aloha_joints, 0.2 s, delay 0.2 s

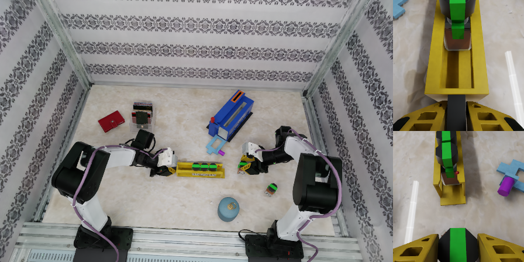R joints -5 101 58 -53 -50 -94, 283 -202 82, 0 76 -65, 100 -4 -4, 30. L joints -21 103 45 -9 46 60, 272 79 30, 1 -76 -65, -100 -1 -1, 12. Camera -121 -27 954, 53 2 -85, 5 -100 1
[-0.359, 1.791, 0.779, -0.151, 0.801, 1.055, 0.13, -0.090, 1.767, 1.019, -0.926, -0.873, -1.646, 0.32]

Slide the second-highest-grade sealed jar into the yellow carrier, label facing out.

[-0.359, 1.791, 0.779, -0.151, 0.801, 1.055, 0.00, -0.008, 1.694, 0.963, -0.818, -0.876, -1.551, 0.00]
